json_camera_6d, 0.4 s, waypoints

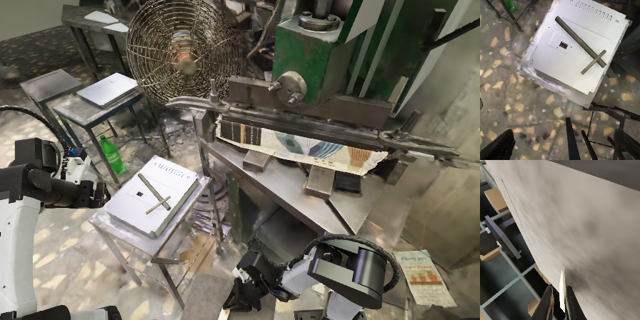R -37 451 760, -73 63 27, 68 62 40, 14. L -404 101 666, 0 24 97, 100 -1 0, 93. Camera 863, -1 -68 -73
{"right": {"position": [-0.037, 0.451, 0.760], "rotation": [-0.089, -0.475, 0.875, 0.676, 0.617, 0.403], "gripper": 0.014}, "left": {"position": [-0.404, 0.101, 0.666], "rotation": [-0.015, -0.970, 0.242, 1.000, -0.014, 0.004], "gripper": 0.093}}

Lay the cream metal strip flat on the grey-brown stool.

{"right": {"position": [-0.017, 0.444, 0.762], "rotation": [-0.089, -0.473, 0.877, 0.678, 0.616, 0.401], "gripper": 0.019}, "left": {"position": [-0.404, 0.101, 0.666], "rotation": [-0.016, -0.970, 0.242, 1.000, -0.015, 0.004], "gripper": 0.093}}
